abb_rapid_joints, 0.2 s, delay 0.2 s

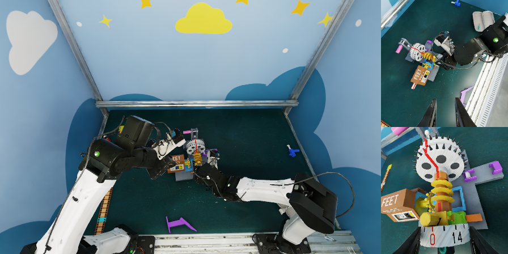R joints 62 95 48 5 27 54, 290 7 100, 73 30 -61, 4 -92 -40, 64. L joints -30 69 96 -79 18 25, 195 127 352, 33 -56 -76, -87 -49 -1, 24. Camera -112 78 906, 63 -3 -78, -2 -100 2
T_ROB_R: MoveAbsJ [61.8,94.9,47.8,4.7,27.4,53.6], vmax, fine, tool0;
T_ROB_R: g_MoveTo 63.8;
T_ROB_L: MoveAbsJ [-30.3,69.1,95.9,-79.1,17.6,24.6], vmax, fine, tool0;
T_ROB_L: g_MoveTo 23.6;

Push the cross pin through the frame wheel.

T_ROB_R: MoveAbsJ [61.8,94.9,47.8,4.9,27.4,53.6], vmax, fine, tool0;
T_ROB_R: g_MoveTo 85.2;
T_ROB_L: g_MoveTo 23.0;
